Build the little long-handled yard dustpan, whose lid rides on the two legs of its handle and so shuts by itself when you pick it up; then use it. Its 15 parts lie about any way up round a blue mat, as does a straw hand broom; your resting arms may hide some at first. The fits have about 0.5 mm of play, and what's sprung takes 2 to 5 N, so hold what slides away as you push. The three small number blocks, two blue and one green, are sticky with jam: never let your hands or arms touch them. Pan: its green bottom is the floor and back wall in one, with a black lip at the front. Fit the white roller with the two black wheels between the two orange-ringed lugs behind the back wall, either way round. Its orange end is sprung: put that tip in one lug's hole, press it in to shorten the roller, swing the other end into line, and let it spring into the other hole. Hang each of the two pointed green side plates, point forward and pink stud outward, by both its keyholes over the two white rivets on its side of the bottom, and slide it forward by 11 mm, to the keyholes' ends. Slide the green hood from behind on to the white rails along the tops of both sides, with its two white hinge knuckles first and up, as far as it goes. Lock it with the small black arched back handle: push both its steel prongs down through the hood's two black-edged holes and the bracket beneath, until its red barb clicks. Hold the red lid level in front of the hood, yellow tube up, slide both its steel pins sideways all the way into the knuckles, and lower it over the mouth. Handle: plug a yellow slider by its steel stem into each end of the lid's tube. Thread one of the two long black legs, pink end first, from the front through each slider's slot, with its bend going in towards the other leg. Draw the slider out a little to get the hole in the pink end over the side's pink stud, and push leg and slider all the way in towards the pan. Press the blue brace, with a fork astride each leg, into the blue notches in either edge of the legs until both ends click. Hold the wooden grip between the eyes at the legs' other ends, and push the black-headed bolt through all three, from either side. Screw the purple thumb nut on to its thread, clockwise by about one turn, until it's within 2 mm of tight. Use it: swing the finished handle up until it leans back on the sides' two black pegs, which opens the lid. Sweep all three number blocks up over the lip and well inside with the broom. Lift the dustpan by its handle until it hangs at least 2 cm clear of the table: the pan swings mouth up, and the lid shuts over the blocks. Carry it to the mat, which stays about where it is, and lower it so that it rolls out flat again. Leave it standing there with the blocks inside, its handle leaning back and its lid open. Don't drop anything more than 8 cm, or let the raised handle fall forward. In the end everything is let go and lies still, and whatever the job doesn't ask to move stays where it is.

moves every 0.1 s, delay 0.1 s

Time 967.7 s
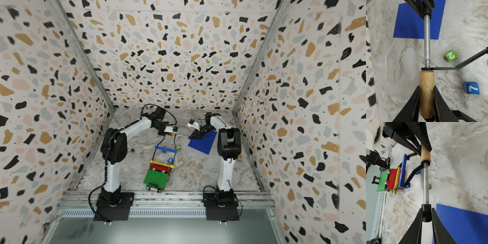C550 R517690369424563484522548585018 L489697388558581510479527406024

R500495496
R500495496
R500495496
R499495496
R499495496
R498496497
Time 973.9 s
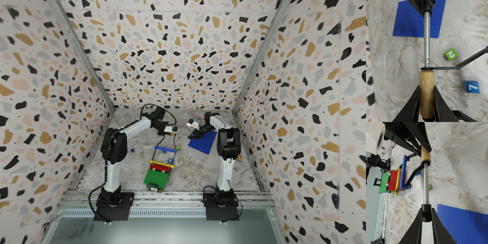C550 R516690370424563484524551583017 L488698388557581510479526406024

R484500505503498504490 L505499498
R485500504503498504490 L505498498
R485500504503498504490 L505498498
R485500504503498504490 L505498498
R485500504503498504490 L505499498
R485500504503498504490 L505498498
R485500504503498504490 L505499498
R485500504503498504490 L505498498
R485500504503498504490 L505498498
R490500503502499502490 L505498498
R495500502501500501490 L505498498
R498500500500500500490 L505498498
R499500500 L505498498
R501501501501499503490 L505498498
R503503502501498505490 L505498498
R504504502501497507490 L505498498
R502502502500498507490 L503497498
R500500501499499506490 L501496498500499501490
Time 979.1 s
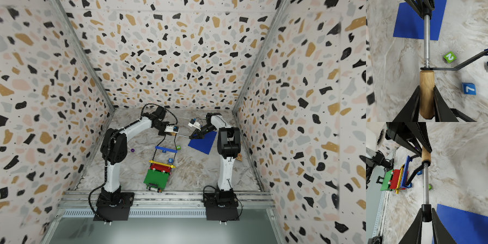C550 R518690369421559482519551584017 L489697387557582510481525405024

R498498501
R498498502
R498497501
R497498500
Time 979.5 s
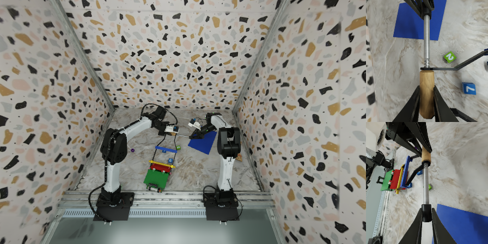C550 R518689369421559482519551584017 L489696387557582510481525405024

R497499500
R496500499
R496501500
R496502501
R496502502
R496502503
R495502504
R495501505
R495499504
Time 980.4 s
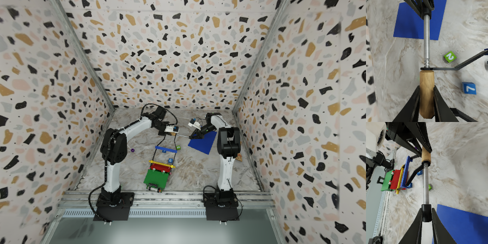C550 R518690370421559481518551584017 L489696387557582511481526405024

R495498504
R495497502
R494497501
R493497500
R493498499
R493499500
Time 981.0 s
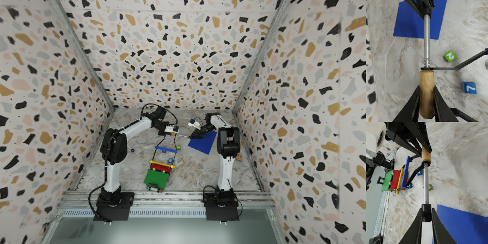C550 R518690370421559481519552583017 L489697387556582511481526405024

R493500500 L502500499
R493501500 L502500499
R493502501 L502500499
R493502502 L502500499
R493501504 L503500499
R493500504 L503499499
R493499505 L503500499
R492498504 L503499499
R492497504 L503499499
R491497502 L504499498
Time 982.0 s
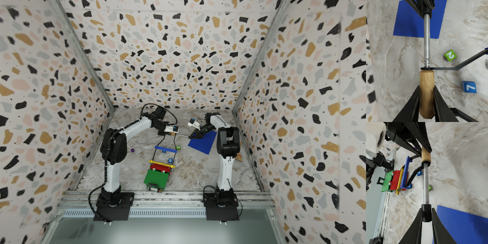C550 R517690370421559481519552583018 L488697387556582511481525405024

R491497501 L504499498
R491498501 L504499498
R491499500 L504499498
R491500501503500501490 L504499498
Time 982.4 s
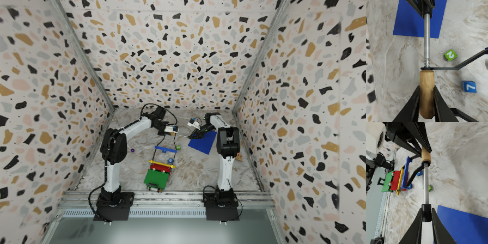C550 R517690370421559481519553583017 L488697387556582511481525405024

R491501501503500501490 L505499498
R491501502503500501490 L505499498
R491501503 L506498498500502497490
R491500503 L506498498500502497490
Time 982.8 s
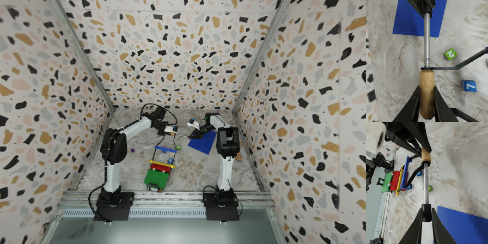C550 R517690370421559481519553583018 L487697388555583511481525405024

R491499504 L507498498500502497490
R491499503 L507498498500502497490
R491498503 L507498497500502497490
R491498503503500501490 L507498498500502497490
